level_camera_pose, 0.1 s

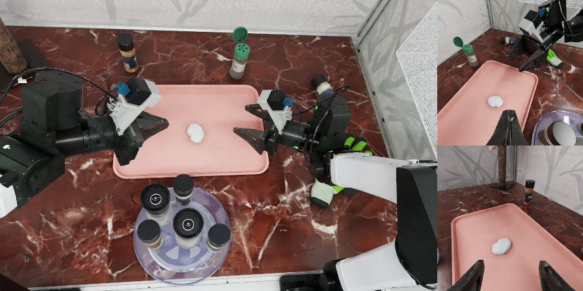R 116 588 356, -88 25 41, 42 -1 91, 61. L -56 495 281, 81 39 43, 47 -1 -88, 0. Camera 711, 9 89 44, 100 -10 0
R529647339412525541542499591061 L486624320581539543547499412000

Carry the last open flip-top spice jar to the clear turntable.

R535647349420526554555499583064
